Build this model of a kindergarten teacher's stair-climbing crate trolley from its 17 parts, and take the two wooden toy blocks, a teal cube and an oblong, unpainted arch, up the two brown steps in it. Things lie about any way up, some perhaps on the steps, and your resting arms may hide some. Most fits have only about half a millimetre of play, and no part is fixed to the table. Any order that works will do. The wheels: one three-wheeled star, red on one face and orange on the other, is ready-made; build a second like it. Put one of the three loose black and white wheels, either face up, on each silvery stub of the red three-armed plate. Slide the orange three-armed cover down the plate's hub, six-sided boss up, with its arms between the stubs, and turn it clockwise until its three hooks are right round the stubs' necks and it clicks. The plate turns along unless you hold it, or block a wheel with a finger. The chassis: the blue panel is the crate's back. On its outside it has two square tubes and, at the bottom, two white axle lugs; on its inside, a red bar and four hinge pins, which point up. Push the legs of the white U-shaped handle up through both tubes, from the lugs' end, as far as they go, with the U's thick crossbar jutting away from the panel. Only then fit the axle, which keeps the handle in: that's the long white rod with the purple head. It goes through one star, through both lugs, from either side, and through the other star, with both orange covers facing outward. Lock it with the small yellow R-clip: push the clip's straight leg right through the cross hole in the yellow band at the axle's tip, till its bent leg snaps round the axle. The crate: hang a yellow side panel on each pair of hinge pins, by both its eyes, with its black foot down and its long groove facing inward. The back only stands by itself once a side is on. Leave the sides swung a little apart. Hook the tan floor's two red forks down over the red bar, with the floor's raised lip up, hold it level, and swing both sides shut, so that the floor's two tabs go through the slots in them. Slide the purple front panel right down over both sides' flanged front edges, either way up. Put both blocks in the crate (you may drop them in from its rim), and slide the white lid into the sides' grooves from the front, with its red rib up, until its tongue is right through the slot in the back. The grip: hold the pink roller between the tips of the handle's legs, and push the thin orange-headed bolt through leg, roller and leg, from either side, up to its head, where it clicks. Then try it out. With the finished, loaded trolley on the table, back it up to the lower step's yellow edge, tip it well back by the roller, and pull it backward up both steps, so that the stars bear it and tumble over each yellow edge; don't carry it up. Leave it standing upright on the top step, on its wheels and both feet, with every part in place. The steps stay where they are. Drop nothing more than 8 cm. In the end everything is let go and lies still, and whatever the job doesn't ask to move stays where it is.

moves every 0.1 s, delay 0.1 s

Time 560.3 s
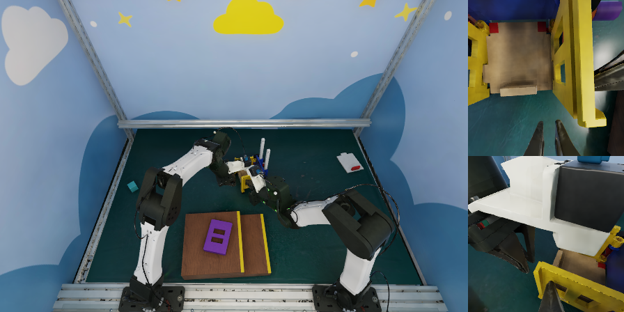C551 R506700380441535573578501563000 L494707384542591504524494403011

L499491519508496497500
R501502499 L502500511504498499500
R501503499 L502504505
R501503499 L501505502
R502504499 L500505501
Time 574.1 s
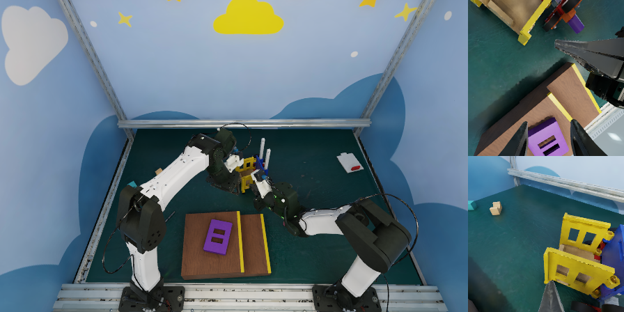C551 R509697373439533572577500564000 L493685358532595496582470451045

L478509457487488518511
L475510454486487519510
L476510460488488518506
L475510461489489519511
L475511465490489519511
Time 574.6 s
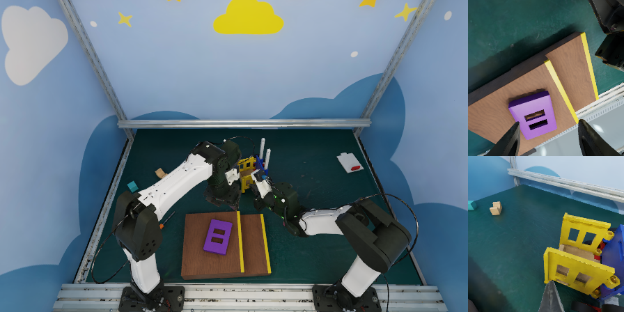C551 R509697373439533572577500564000 L490686344520597487591477465060

L475512465490490519505
L477510472492492516500
L479511477493494515525
L481512481494495514525
L481513481494496513513
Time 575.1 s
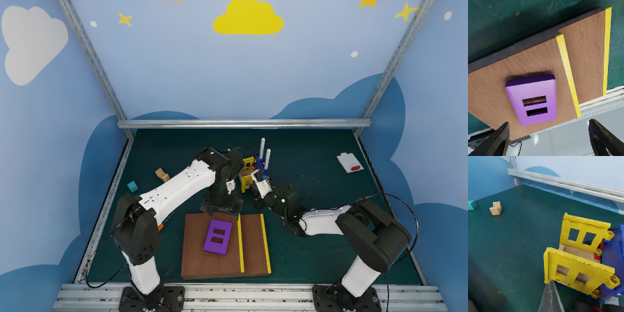C551 R509697373439533572577500564000 L487688337510598481595485474086

L482513482494497513500
L482513483495497512500
L484512485495498512500
L484512485495498512500
L485511486496498511500
